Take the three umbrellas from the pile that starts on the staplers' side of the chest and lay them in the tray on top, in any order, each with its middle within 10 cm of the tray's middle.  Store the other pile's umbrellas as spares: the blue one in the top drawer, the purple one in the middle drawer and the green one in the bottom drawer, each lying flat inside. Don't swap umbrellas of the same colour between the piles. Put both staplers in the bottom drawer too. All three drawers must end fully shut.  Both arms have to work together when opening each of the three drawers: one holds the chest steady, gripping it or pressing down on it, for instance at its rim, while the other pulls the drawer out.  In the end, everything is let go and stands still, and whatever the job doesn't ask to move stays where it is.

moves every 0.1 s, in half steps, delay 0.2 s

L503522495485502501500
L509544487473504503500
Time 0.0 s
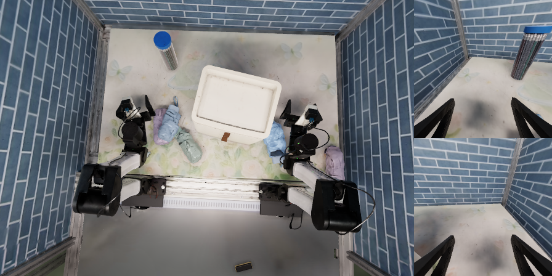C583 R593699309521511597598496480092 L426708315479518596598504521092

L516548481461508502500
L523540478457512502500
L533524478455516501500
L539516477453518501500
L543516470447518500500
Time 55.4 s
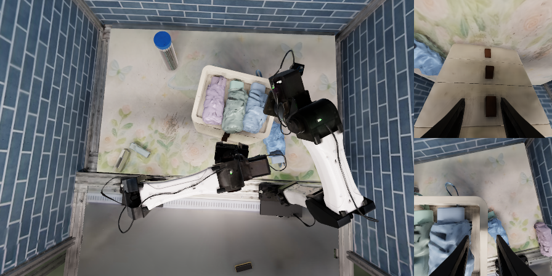C583 R556664299511590542597499475044 L518686269506586551401500513058

L467504534503498517500
L467498530503498515500
L470496529502498513500
L472494529502496511500
L471492525502496511500
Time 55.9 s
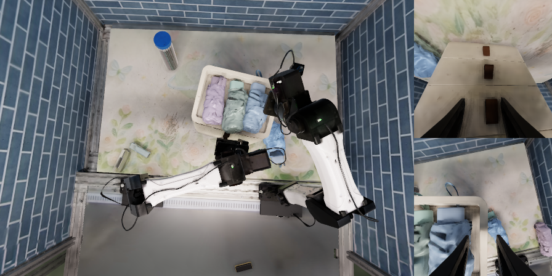C583 R556664299511590542597499475044 L518688272504586551401497513058

L472492519502498511500
L471492514502498511500
L469492512502498511500
L469492512502498511500
L469492512502498511500
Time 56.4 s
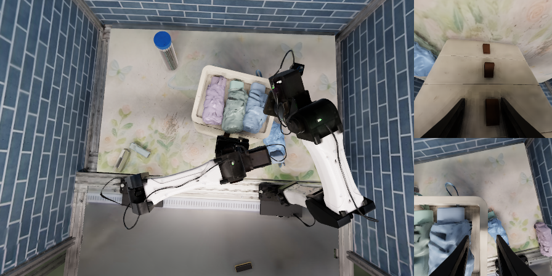C583 R556664299511590542597499475044 L519688274504586551401497512058

L469494512502498511500
L469492512502498511500
L469492512502498513500
L467494512502498513500
L469494512502498513500
L469492512502498511500
L467494512502498511500
L467494512502498511500
L467494512502498513500
L467494512502498513500
L467494512502498513500
L467494512502498513500
L467494512502498513500
L471492513502498511500
L476492509503498507500
L484492507
L489492504
L489492504
R497504504502500500500 L489492504
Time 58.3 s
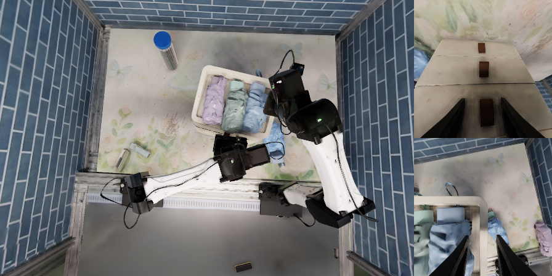C583 R556664299511590542597499475044 L516688275501586551401493512058

R496506509505500503500 L489492504
R494522511505500503500 L489492504
R494538511 L491494502
R500546502 L491494502
R503540496504500503500 L493494503
R504524493505500503500 L493494503
R502516492504500503500 L493494503
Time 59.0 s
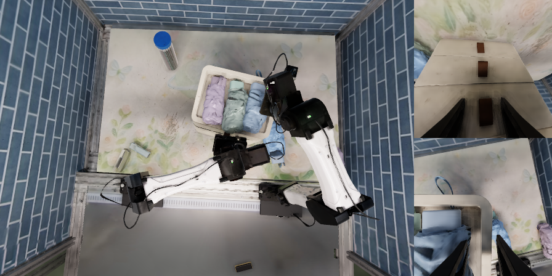C583 R555672300513591540597498475044 L516687275500586551401493512058

R499512494 L493494503
R499510496 L495494503
R497508495501498504495 L496496501500498500495
R497506495501498504495 L500498502500498500495
R497504495501498504493 L500498500500500498493
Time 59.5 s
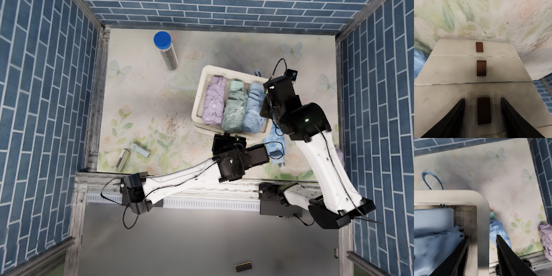C583 R556674299513590542597497475041 L515687275500586552401492512056

R497500495501498504493 L502498500500500498493
R497500493501498504493 L502500500498500498493
R497502493501498504493 L504500499498500498493
R497502493501498504493 L504500499498500498493
R497502493501498504493 L504500499498500498493
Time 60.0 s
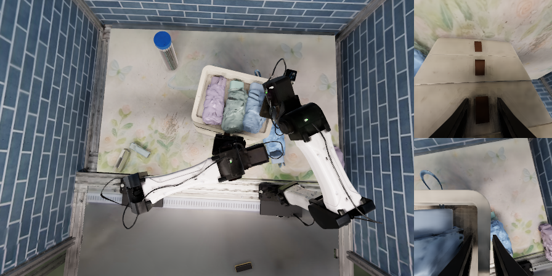C583 R556675299513590542597497475030 L515687275499585552401492512045

R497500493501498504493 L504500499498500498493
R497500493501498504493 L505500497498500498493
R499500494499500504493 L505500497498500498493
R497500493499498504493 L505500497498500498493
R497500493499498504493 L505500497498500498493
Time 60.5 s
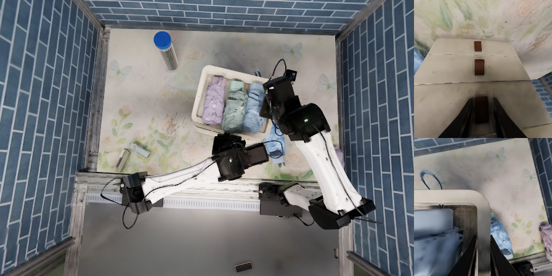C583 R556675299513590542597498474018 L514687276499585552401491512032

R495500495499498504495 L505500497498500498493
R497500493499498504495 L505500495498500498493
R497500495499498504506 L507500495498500498493
R495500495 L505500497500500498493
R497500493 L503500496500500500493
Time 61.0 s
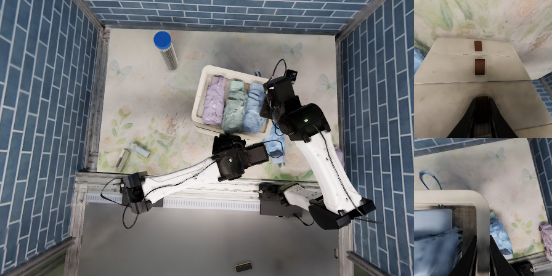C583 R556675299513590542597498474017 L515687276500586552401492512018

R497500495 L503500496500500500495
R497500495 L503500496500500500495
R495500493 L498500489500498500506
R495500493 L496500481500496498500
R497500493 L487500461500494498500
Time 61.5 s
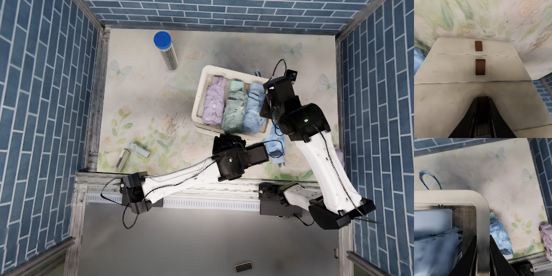C583 R556675299513590542597498474017 L515687276500586552401492512018

R497500495 L479500443500492498500
R497500495 L474500425500492500500
R497500495 L471500419500492500500
R495500493 L472500417500490500500
R495500493 L470498416498490498500
R497500495 L471498421498492498500
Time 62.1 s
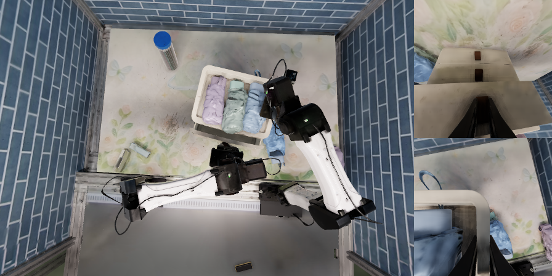C583 R556675299513590542597498474017 L512687263499585552401491512018

R497500495 L473498429498492498500
R495500495 L477498440498492498500
R495500493 L481498451498492498500
R497500493 L484498458500494498500
R497500495 L485498464
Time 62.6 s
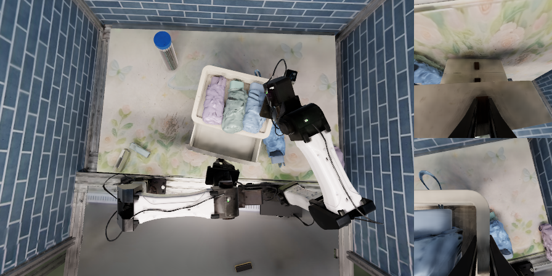C583 R556675299513590542597498474017 L509687250498585552401491511018

R497500495 L488498469
R495500493 L489496473501496496500
R497500493 L491496482
R497500493 L491496482499498496500
R497500493 L494496480
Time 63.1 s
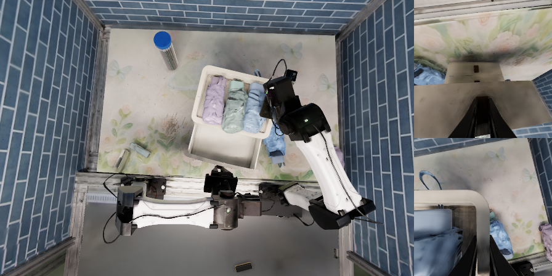C583 R556675299513590542597498474017 L507687245498585552401491511018

R495500495 L494496480500500498500
R495500493 L495496483
R497500493 L496496487
R497500495 L496496491
R497500495 L496496491
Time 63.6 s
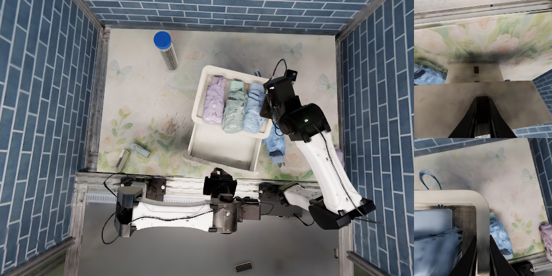C583 R556675299513590542597498474017 L507687244498585552401491511018

R497500495 L496496491
R497500493 L496496491
R495500493 L498496491
R497500495 L496496491
R497500495500498502524 L496496491
R497500495500498502524 L498496491
R499500496500498502514 L498496491
L497498493
L497496493
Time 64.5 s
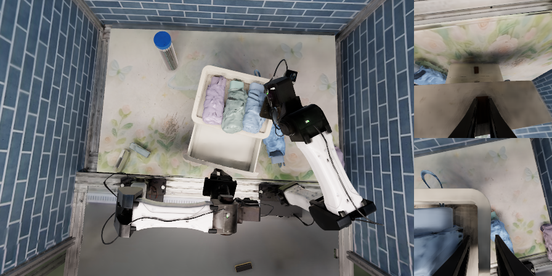C583 R556675299511590542597500475040 L507687243498585552401491512018

L497496495
L497496495
L497496493
L497496495
L497496495
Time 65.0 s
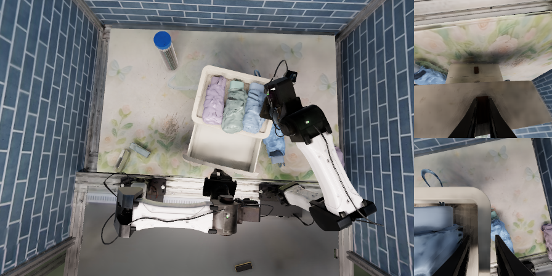C583 R556675298511590542597500475040 L507687243498585552401491512018

L497496495
L497496495
L497496495
L497496495
L498496498
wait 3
